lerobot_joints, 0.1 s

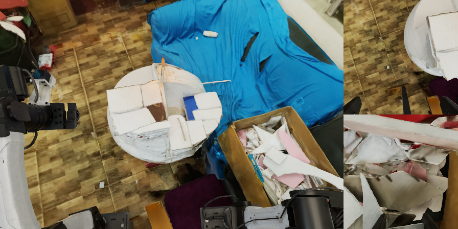R joints -96 100 26 1 -8 -23, -5 -496 122, 11 -31 -95, -95 -30 -1, 44. L joints 13 78 97 -83 7 11, 283 274 488, 45 -1 -89, -1 -100 1, 95. Camera -10 -32 1044, 45 -1 -89, -5 -100 -1
{"right_j1.pos": -96.3, "right_j2.pos": 100.2, "right_j3.pos": 26.4, "right_j4.pos": 1.0, "right_j5.pos": -7.9, "right_j6.pos": -22.6, "right_grip.pos": 46, "left_j1.pos": 12.7, "left_j2.pos": 78.3, "left_j3.pos": 97.0, "left_j4.pos": -82.7, "left_j5.pos": 6.7, "left_j6.pos": 11.5, "left_grip.pos": 100}

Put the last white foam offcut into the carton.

{"right_j1.pos": -96.7, "right_j2.pos": 99.5, "right_j3.pos": 28.0, "right_j4.pos": 0.7, "right_j5.pos": -8.0, "right_j6.pos": -22.5, "right_grip.pos": 0, "left_j1.pos": 12.7, "left_j2.pos": 78.3, "left_j3.pos": 97.0, "left_j4.pos": -82.7, "left_j5.pos": 6.7, "left_j6.pos": 11.5, "left_grip.pos": 100}
